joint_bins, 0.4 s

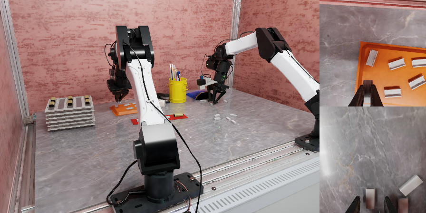R joints 2 143 124 -68 -16 -81, 489 -238 22, 4 26 -97, 99 -12 1, 36. L joints -9 142 127 -46 -7 -10, 587 217 63, 48 3 -88, 4 -100 -1, 13. Camera -370 485 360, 85 -42 -32, -44 -90 0

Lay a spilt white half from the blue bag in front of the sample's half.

128 128 127 128 128 128 98 128 128 128 128 128 128 18
